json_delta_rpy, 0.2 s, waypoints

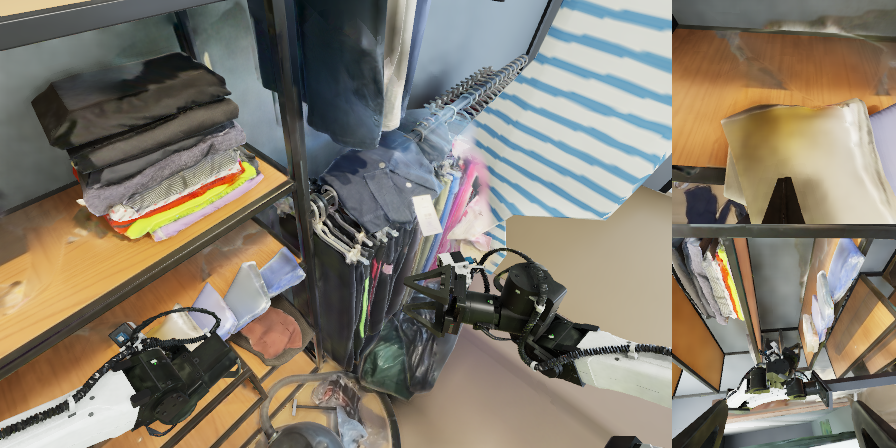R 268 -90 216, 31 94 -15, -7 -14 -99, 90. L 206 397 105, 55 61 -57, 76 -65 3, 0. Camera -4 51 727, 66 -1 -75, -2 -100 0

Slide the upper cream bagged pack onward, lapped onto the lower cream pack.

{"right": {"rotation": {"roll": 0.0, "pitch": 0.1, "yaw": 0.0}, "grip": 0.97}, "left": {"position": {"x": -2.1, "y": 4.7, "z": 2.9}, "rotation": {"roll": 2.3, "pitch": 0.6, "yaw": -0.5}}}
